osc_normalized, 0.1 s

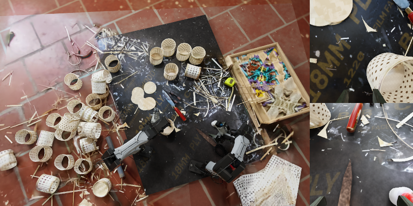R 252 -208 106, 22 72 -66, 92 -37 -9, 82. L 181 155 130, 40 5 -91, 22 -97 5, 28. Camera -30 97 1423, 25 8 -96, 29 -96 0

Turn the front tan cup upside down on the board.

[-0.011, 0.067, -0.008, 0.022, -0.011, 0.071, -0.79, -0.019, 0.014, -0.019, -0.060, 0.032, -0.017, 1.00]
